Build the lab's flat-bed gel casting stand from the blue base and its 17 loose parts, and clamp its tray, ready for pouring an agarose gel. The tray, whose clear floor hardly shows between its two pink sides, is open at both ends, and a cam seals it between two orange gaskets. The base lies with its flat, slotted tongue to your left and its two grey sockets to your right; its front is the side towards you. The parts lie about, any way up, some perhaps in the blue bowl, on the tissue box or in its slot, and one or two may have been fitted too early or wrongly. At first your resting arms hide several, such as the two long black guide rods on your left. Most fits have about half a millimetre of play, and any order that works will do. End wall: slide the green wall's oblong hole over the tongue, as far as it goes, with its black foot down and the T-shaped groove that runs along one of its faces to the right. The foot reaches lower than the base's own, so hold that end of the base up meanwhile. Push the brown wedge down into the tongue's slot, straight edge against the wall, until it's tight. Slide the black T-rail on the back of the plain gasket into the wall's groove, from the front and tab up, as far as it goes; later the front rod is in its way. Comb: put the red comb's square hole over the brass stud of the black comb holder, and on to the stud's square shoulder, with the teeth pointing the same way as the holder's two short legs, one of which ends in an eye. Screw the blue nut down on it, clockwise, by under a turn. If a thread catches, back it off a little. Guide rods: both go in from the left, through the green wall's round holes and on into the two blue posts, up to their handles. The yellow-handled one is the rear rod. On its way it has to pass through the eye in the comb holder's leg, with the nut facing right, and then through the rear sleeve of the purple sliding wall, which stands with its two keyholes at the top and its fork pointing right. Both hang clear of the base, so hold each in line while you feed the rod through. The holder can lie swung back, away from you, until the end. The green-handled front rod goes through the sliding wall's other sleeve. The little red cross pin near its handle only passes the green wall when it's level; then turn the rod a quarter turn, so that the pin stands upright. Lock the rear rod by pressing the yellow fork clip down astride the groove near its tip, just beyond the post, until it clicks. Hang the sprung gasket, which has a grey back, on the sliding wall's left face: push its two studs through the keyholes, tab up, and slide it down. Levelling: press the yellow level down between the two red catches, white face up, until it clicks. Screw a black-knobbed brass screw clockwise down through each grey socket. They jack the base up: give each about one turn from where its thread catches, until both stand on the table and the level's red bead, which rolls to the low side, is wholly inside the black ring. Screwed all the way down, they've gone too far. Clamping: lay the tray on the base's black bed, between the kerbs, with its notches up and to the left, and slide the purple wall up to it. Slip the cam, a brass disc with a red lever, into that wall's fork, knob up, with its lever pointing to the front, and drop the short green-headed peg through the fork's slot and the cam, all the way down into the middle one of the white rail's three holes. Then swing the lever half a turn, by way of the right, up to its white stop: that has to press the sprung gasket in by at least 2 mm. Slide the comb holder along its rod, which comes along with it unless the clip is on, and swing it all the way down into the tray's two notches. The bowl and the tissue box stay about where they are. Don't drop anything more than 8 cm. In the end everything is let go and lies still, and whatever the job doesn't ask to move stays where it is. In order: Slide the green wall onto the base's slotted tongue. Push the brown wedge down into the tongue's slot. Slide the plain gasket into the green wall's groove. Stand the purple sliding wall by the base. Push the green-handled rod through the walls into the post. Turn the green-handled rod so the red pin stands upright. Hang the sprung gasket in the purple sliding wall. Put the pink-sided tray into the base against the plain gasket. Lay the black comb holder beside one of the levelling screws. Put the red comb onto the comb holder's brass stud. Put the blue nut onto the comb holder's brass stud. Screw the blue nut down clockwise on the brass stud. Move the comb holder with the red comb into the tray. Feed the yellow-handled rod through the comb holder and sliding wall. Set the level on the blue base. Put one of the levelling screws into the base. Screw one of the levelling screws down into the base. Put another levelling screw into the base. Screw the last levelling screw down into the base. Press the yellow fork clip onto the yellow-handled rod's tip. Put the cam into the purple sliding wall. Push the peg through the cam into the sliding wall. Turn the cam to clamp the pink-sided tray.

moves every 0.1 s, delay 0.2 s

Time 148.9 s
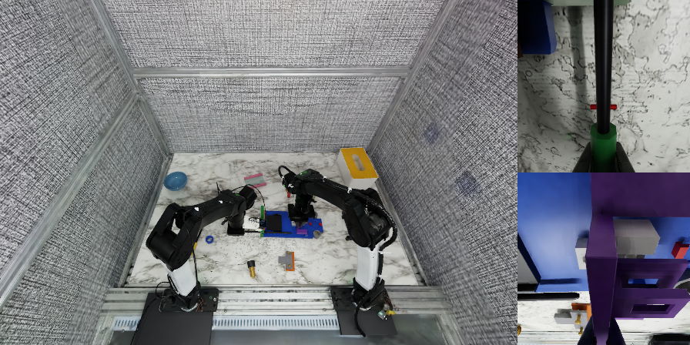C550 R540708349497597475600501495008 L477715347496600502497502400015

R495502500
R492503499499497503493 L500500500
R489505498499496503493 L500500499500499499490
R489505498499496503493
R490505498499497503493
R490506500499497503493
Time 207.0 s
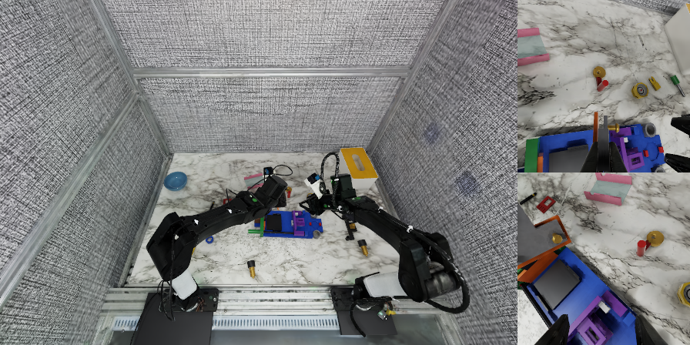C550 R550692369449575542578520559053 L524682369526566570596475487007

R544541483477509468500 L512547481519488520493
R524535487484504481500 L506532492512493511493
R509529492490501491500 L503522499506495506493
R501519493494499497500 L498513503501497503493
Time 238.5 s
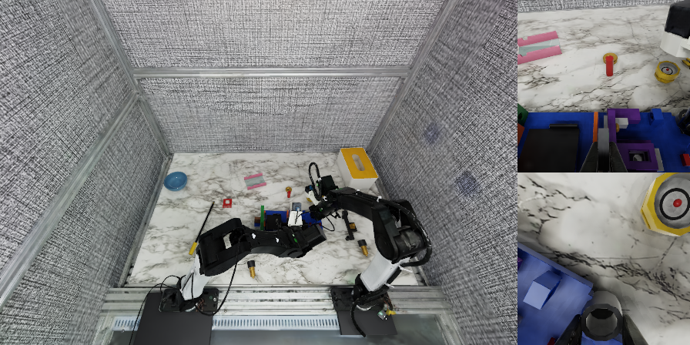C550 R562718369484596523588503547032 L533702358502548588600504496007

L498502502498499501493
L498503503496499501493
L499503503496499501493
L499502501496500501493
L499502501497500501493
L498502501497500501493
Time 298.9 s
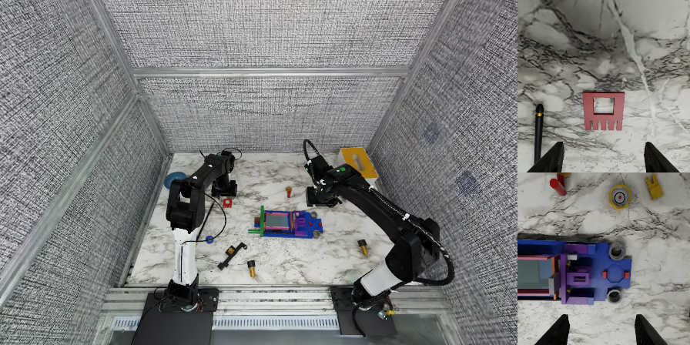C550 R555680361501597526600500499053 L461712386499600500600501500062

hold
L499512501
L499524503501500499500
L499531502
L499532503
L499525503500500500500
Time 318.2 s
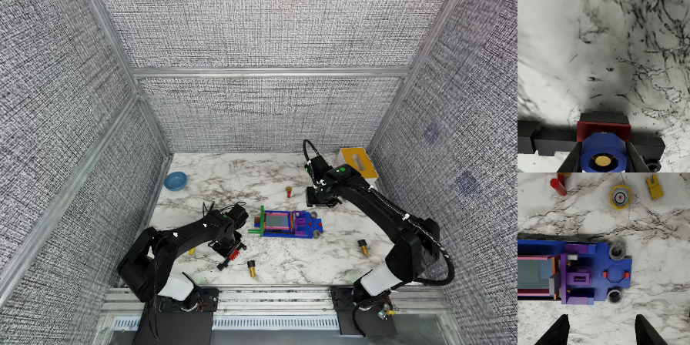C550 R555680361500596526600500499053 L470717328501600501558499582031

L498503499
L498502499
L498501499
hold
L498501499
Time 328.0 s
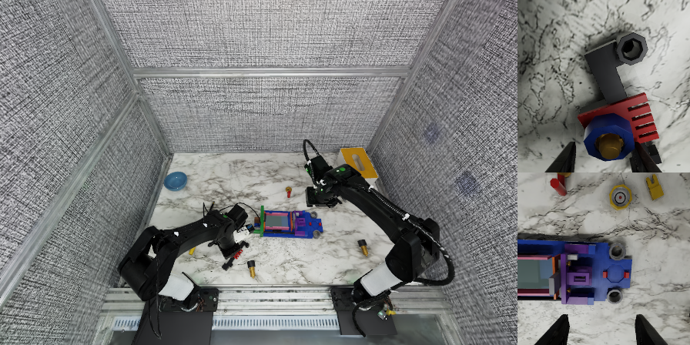C550 R555680361500596526600500499053 L470718327500600500555500417044

L505500502500490501500
L504500504500489501500
L504501505500489501500
L503501504499489501500
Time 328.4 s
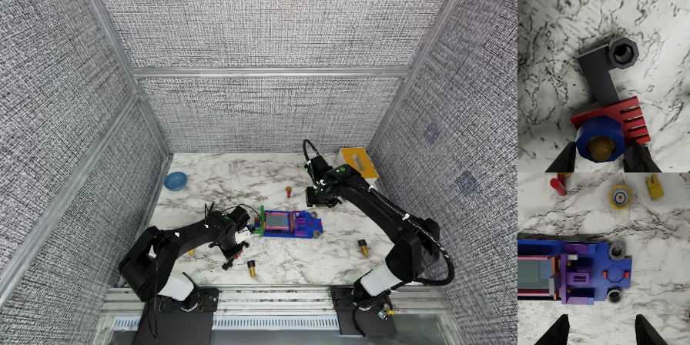C550 R555680361500596526600500499053 L471717327500600500559500419044

L503502503499489502500
L504501504499489502500
L504501504499489502500
L503501503499491501500
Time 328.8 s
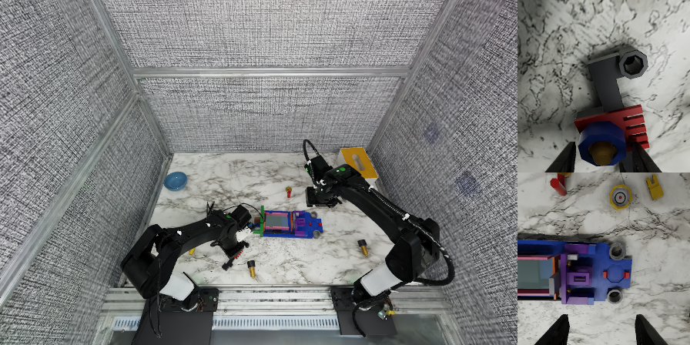C550 R555680361500596526600500499053 L472717327499600500566500425044

L503501503499493501500
L502501502499495501500
L502502502499496501500
L501502501499497501500
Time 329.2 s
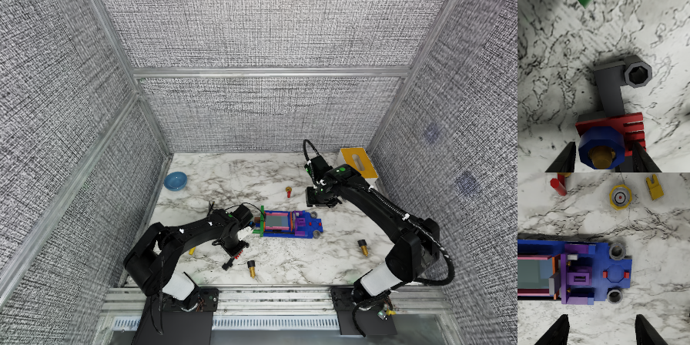C550 R555680361500596526600500499053 L473717328499600500570500428044

L501502501
L501502501500498501483
L501501501500498501483
L500501501500498501491
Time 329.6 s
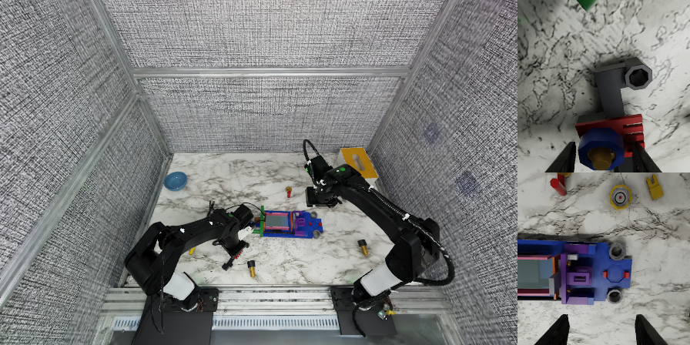C550 R555680361500596526600500499053 L473718328499600499570500429036

hold
hold
hold
L500501501500500500506
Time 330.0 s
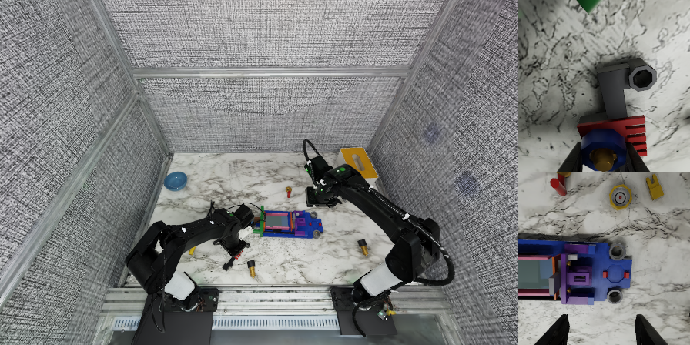C550 R555680361500596526600500499053 L473718328498600499571501430031

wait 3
L499501500500512500500
L499501499499523500500
L499501499499538500500
L498502499499550500500
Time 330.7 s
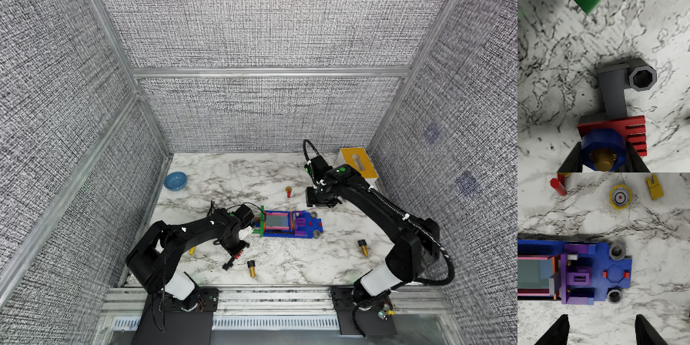C550 R555680361500596526600500499053 L473718328498600499567501426031

L498502498499558500500
L498502498499563500500
L498502497499563500500
L497502496499562500500
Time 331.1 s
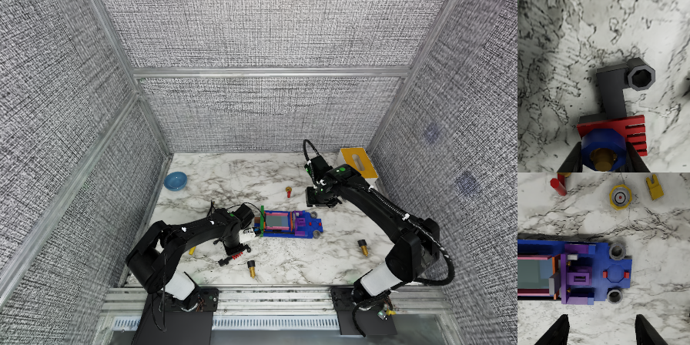C550 R555680361500596526600500499053 L473718329498600500526501403031

L497502496499554500500
L497502495499547500500
L496502495499531500500
L496501495499518500500
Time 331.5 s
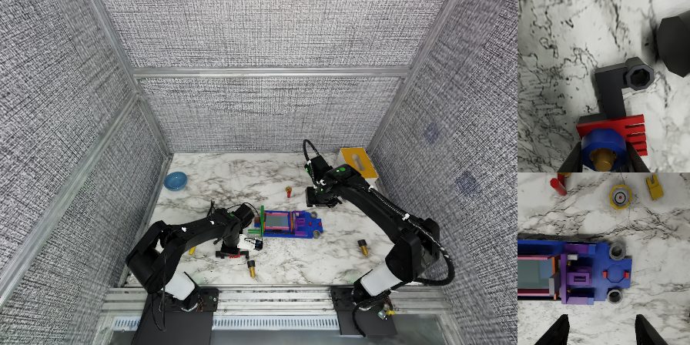C550 R555680361500596526600500499053 L474718329499600501474501403031

L496501495499510500500
L496501495499506500500
L496501494499505500500
L496501494499504500500
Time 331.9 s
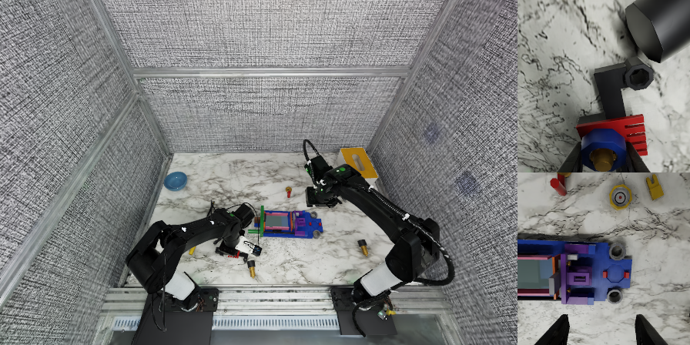C550 R555680361500596526600500499053 L474718329499600501462501407031

L496502495499503500500
L496502496
L497502497
L497502497
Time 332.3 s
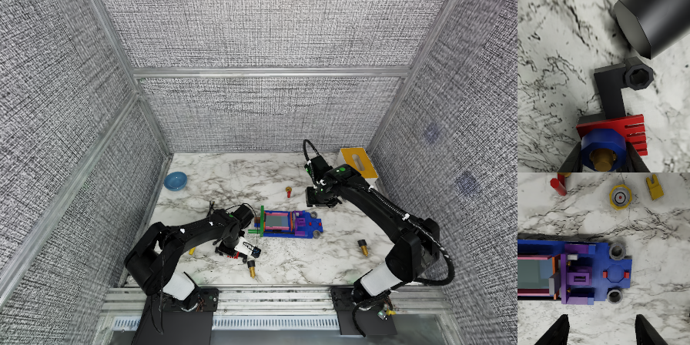C550 R555680361500596526600500499053 L473718329499600502459501409031

L498502497
L498502497
L498502497
L498501497
L498501497
L498501497
L498501497
L498501498
L498501498
L500501498
L501500499500500500500
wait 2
L501500499500501500525
L501500499500501500525
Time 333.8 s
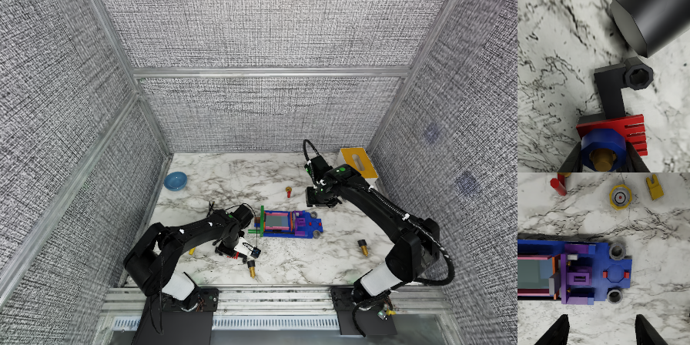C550 R555680361500596526600500499053 L473718329499600502458501409031

L503498502501501499514
L504497503
L504497504
L504497504
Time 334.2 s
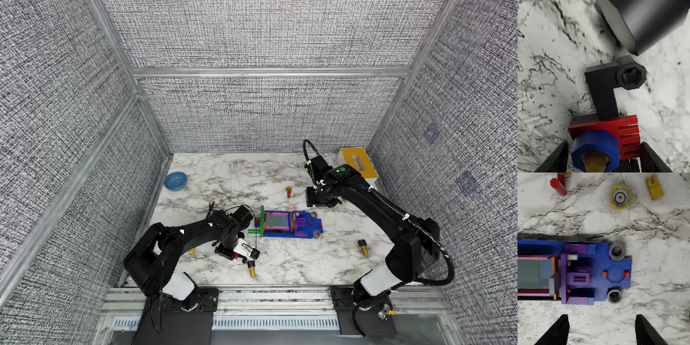C550 R555680361500596526600500499053 L472718328498600501458500409055

L501484501500499500500
L498471497499498501500
L500463499501490500506
L501461502504482499506
L502470503506462498500
L502478503508446497500
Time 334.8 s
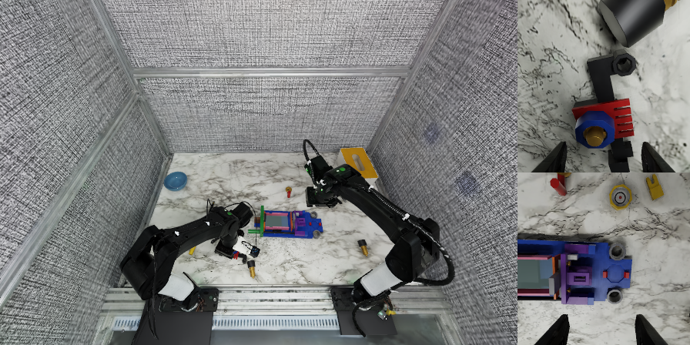C550 R555680361500596526600500499053 L472710328498600501464500407061

L503485503510431493500
L504487504512422490500
L503491504513419487500
L504496505512419485500
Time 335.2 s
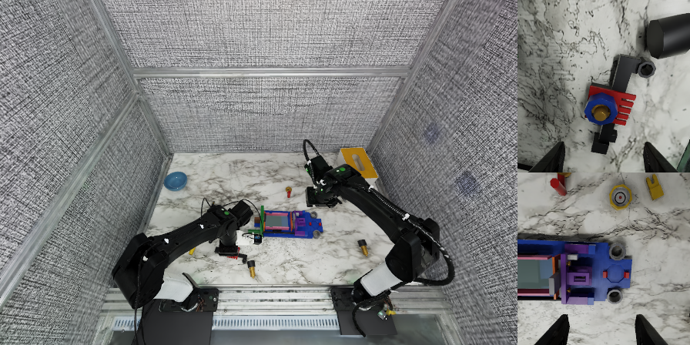C550 R555680361500596526600500499053 L473705327499600507518507402061

L505500508512422483500
L507501510512424480500
L508504512512435481500
L509505513511446482500
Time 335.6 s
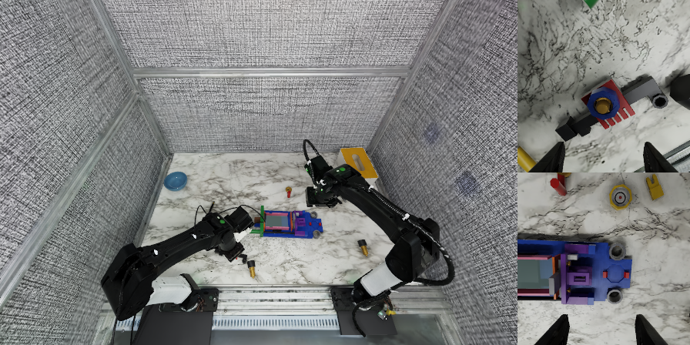C550 R555680361500596526600500499053 L472706325501599515580509440061

L507507512509466488500
L504507510507482493500
L504502509506492495500
L505499510506496496500
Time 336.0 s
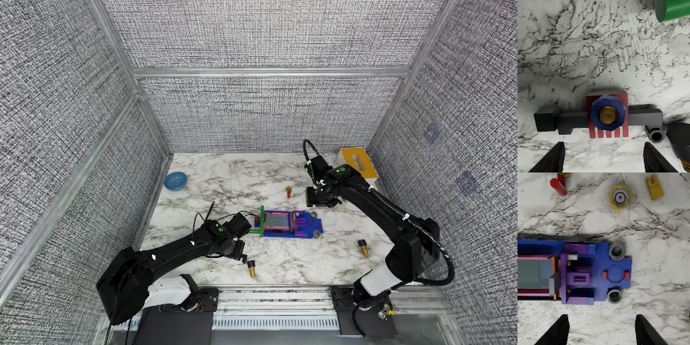C550 R555680361500596526600500499053 L472710325502598520597503477061

L506496510506497497500
L505496509506497497500
L504496509505498498500
L504496508505498498500
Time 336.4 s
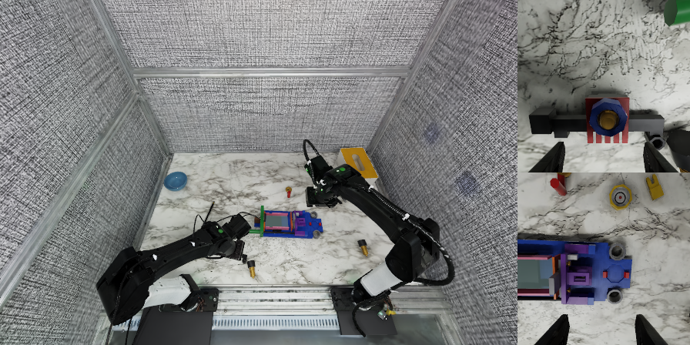C550 R555680361500596526600500499053 L472711325503598521598502479061

L503496507504499498500
L503497505503499498500
L502498503
hold
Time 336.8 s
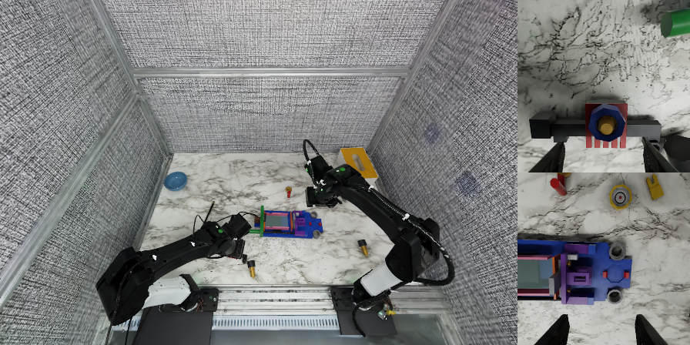C550 R555680361500596526600500499053 L473710327504597524598501480061

hold
hold
hold
L503511506501500499500
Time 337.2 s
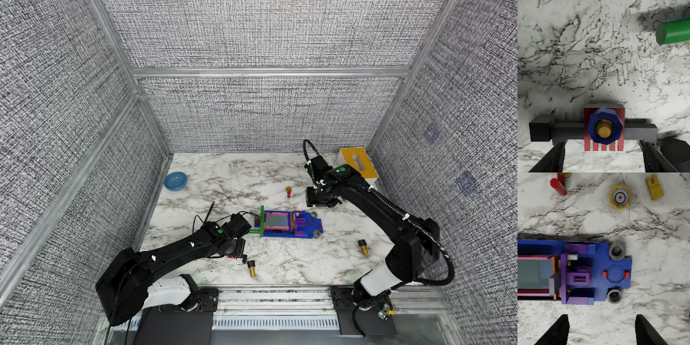C550 R555680361500596526600500499053 L473710328505597525598500480061

L508522513502500498500
L506529514
L505530513
L502519509501501500500
L501511504500501501500
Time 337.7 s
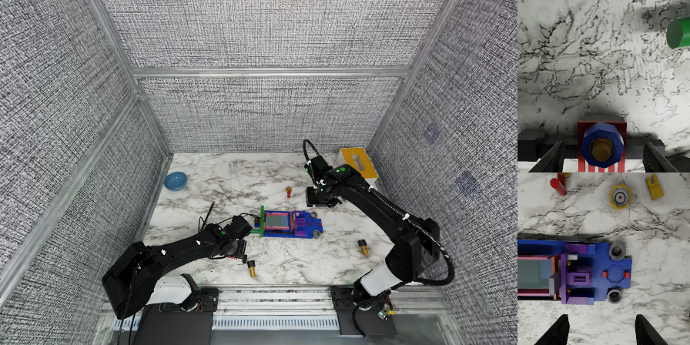C550 R555680361500596526600500499053 L474718329504597525598500481061

L500505503
L499504501
L498504501
L498504500
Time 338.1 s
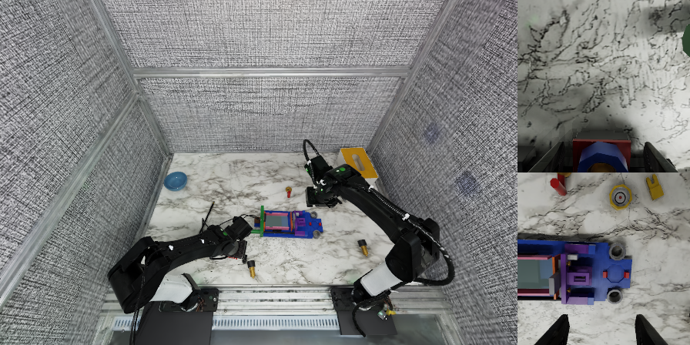C550 R555680361500596526600500499053 L475720330505596526598500481061

L498504500
L497504500
L498503500
L498501500
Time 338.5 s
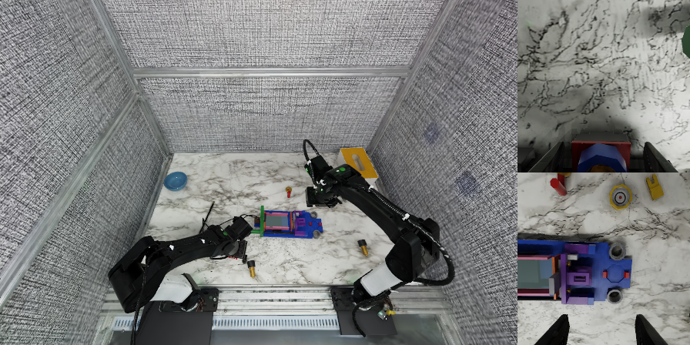C550 R555680361500596526600500499053 L474720330504597526598501481061

hold
hold
L500500500499500500476
L500500500499500500476
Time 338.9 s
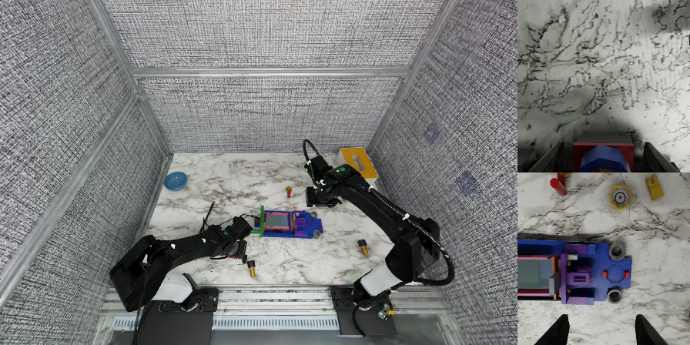C550 R555680361500596526600500499053 L474721330504597525598501480061

L500500500499500500487
hold
hold
hold
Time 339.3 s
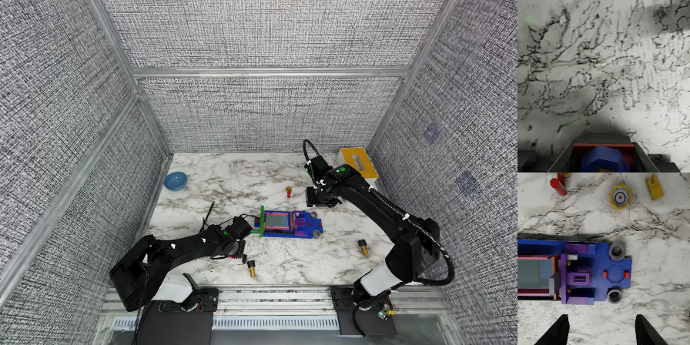C550 R555680361500596526600500499053 L474721330504597525598501480041

R506488497497499499500 L497488495497500501506
R512477493494498497500 L493476491495500503500
R525468494494491499500 L496460492495503503500
R536468494493484502500 L501448494496507502500
R534486496497467507500 L511439498493517500500
R521496498503450513500 L518435498490527500500
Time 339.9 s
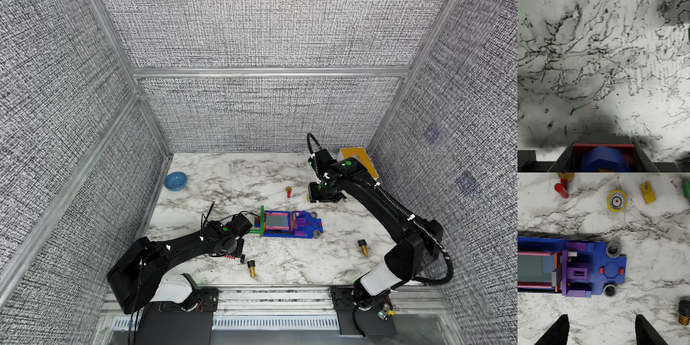C550 R561672362499597524600500504053 L473712330501598521598504479041

R499506502515436516485 L527434500488540498500
R481511509526429518485 L533437500487550496500
R468511514535429517491 L536447500488557493500
R461505519542432516500 L539454501490562490500
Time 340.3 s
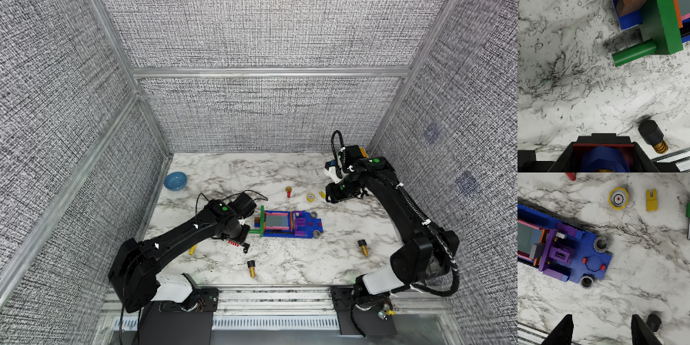C550 R569675361478595521588510547039 L482690335510599514587499450041

R458499520548436515500 L541466502493565485500
R457495519552440514500 L543474504496567481500
R455491515555443513500 L542486507499567476500
R453488511557446512500 L543492510502567472500
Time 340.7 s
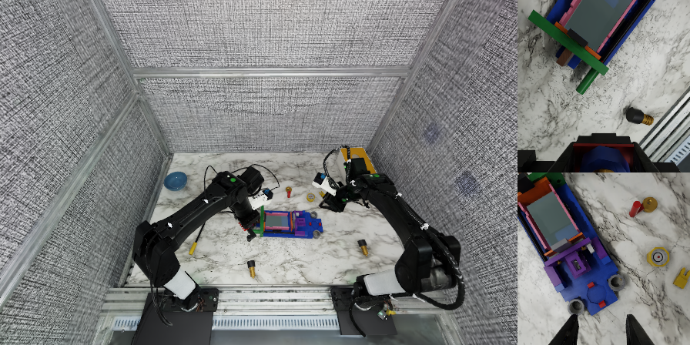C550 R559682363448581528543496590038 L495679341523597498545487411041

R451485507560449511500 L540504510505562470500
R450482502561450511500 L537511510506557468500
R447480497562453512500 L527515502504543472500
R448478494562455513500 L520515499503532476500
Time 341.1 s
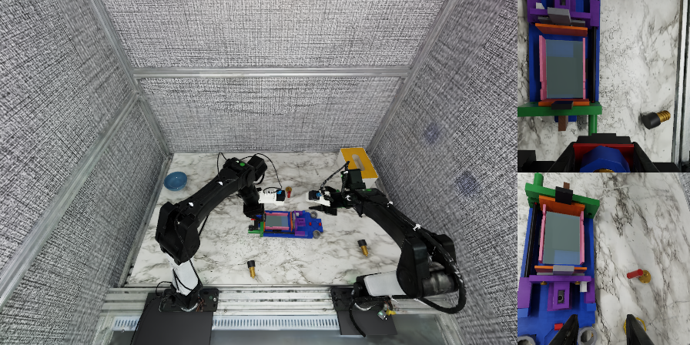C550 R547686364427561531499454589038 L504683347536591479485483403041

R445483491559459513500 L513504495501518483500
R445486490555462513500 L507497491498508490500
R446493496543470512500 L507493492497503493500
R449498503533477511500 L507493492497501494500
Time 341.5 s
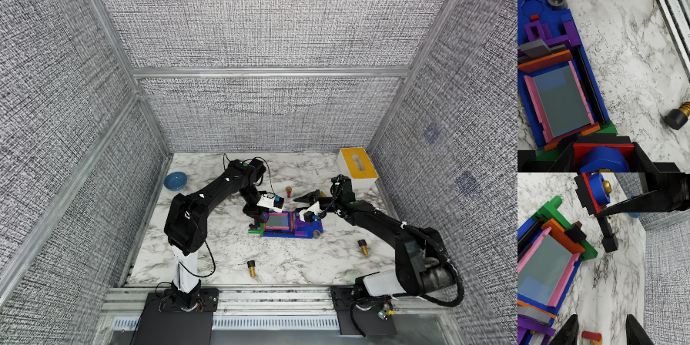C550 R531685361410538523476416548038 L506689348542586472461489409041

R464503507518486507500 L506494492496501494500
R477504509507492504500 L506494492496501495500
R488494509504496504500 L507493493497501495500
R493491505503497503500 L507493492497501495500
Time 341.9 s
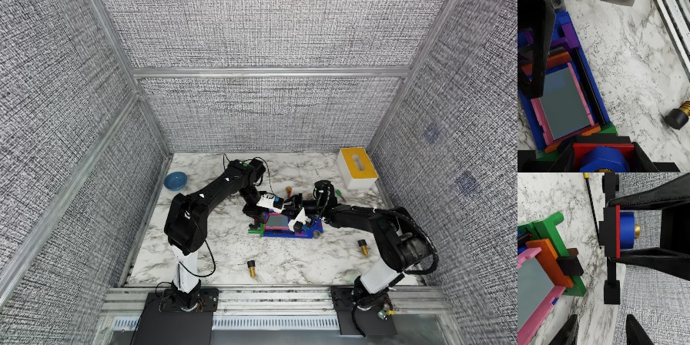C550 R519690361406531513474408528038 L506689348542586471460489409041

R495493500502497503500 L506494493497501495500
R496494499501497502500 L504495494498500497500
R496494499501497502500 L502496496
R496494499501497502500 L501497497
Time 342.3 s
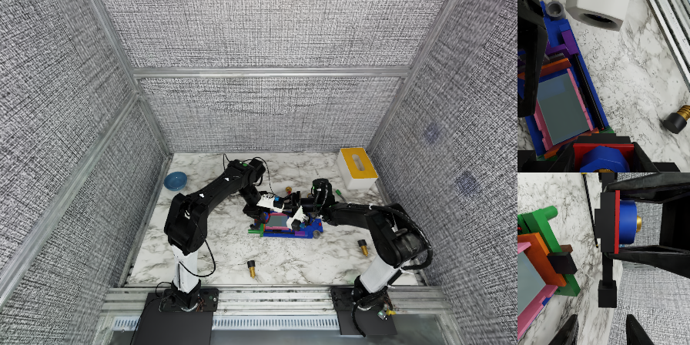C550 R518689363405530513474407526038 L507688347545584469460488409041

R497496498501498502500 L500497499
R498499498 L499497500
L499497500
L499497500
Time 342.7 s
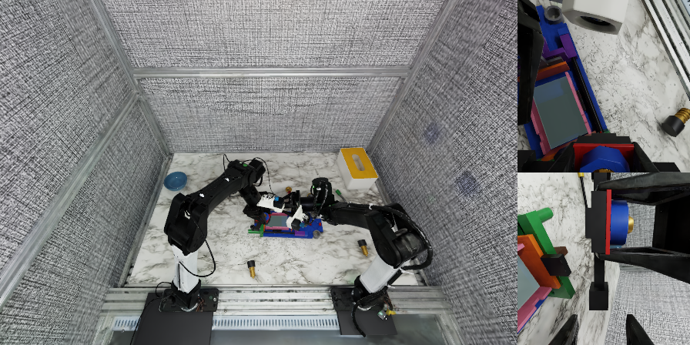C550 R517688363405528512476406523038 L507688347546583468459488409041

L499497500
L499498500
R501502499
R501502499
